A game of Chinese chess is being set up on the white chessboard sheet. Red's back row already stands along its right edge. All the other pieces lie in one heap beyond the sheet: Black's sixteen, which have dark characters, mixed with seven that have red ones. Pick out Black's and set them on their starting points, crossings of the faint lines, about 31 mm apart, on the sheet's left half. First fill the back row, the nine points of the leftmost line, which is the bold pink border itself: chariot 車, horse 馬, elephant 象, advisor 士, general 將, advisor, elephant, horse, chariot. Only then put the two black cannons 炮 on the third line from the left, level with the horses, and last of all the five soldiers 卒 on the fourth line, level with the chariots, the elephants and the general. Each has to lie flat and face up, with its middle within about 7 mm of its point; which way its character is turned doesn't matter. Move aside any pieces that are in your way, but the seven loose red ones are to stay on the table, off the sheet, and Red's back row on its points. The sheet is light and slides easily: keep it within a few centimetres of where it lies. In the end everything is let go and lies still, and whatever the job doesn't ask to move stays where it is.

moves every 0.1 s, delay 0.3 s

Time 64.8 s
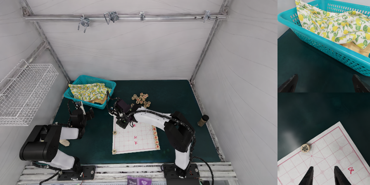C550 R470701348461589523548499587035 L401704375477542588597499525094

R513502535500512499500
R514502542500514499500
R514502535500512500500
R515503535500512500500
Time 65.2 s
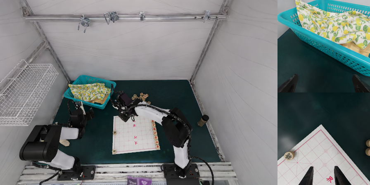C550 R473701360464589528559499581035 L401704375477542588597499525094

R515504535499513499500
R515505543500515499500
R514505535500512499500
R516507533500512499500
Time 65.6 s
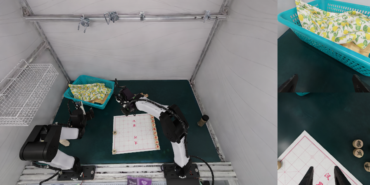C550 R477701371467589531568500573035 L401704375477542588597499525094

R516508534499513499500
R515508538500514500500
R515507531500512499500
R514508524500509499500
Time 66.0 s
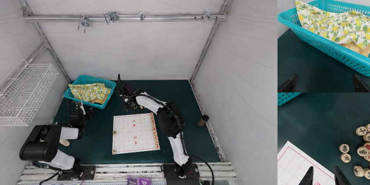C550 R480703383471589534576500565035 L401704375477542588597499525094

R511508520500507499500
R509508519500506499500
R510508518500506499500
R509506514500505499500
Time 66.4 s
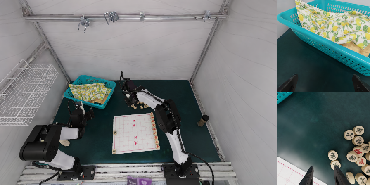C550 R483705392475590537582500557035 L401704375477542588597499525094

R508506509500504499500
R506507507500503499500
R506509506
R506511506499502499500
